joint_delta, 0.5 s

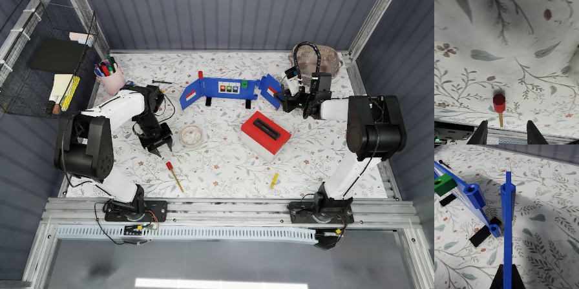R joints 2 102 48 15 -36 -15, 428 -191 82, 62 62 -49, 63 -76 -16, 4. L joints -12 89 57 -69 15 -40, 196 221 62, -23 -21 -95, 50 -86 6, 35. Camera -196 23 840, 47 2 -88, 1 -100 -1

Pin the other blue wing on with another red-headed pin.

R499505495496493501496 L495514501469503495501
